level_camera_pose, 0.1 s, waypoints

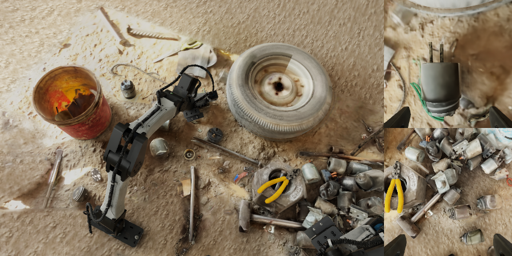R 356 745 15, 39 88 27, 58 0 -81, 94. L 20 993 538, 38 84 39, 27 31 -91, 84. Camera 1072, 0 92 40, 100 0 0
R589686254539588527558500419094 L505748384538584539527531409084

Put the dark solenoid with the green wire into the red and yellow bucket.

R589686254539588528559499419094 L507745386541580543525535410085
